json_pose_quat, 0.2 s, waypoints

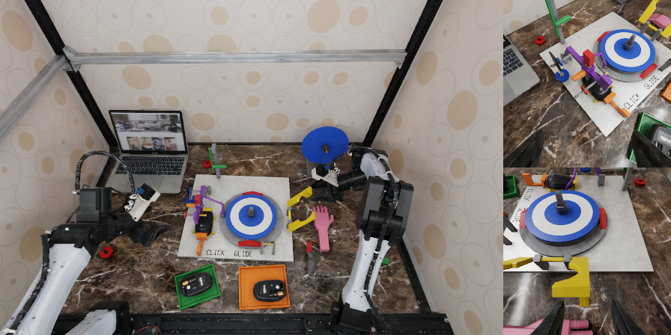R 402 -278 110, 6 79 -61, 100 -6 2, 47. L 257 221 190, 54 -51 -67, -69 -73 0, 90. Camera -135 -54 879, 65 0 -76, -1 -100 0
{"right": {"position": [0.402, -0.278, 0.110], "rotation": [0.298, -0.652, -0.617, -0.326], "gripper": 0.047}, "left": {"position": [0.257, 0.221, 0.190], "rotation": [0.149, 0.849, -0.337, 0.377], "gripper": 0.090}}

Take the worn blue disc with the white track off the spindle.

{"right": {"position": [0.396, -0.285, 0.158], "rotation": [0.269, -0.643, -0.629, -0.345], "gripper": 0.055}, "left": {"rotation": [0.149, 0.850, -0.337, 0.377]}}
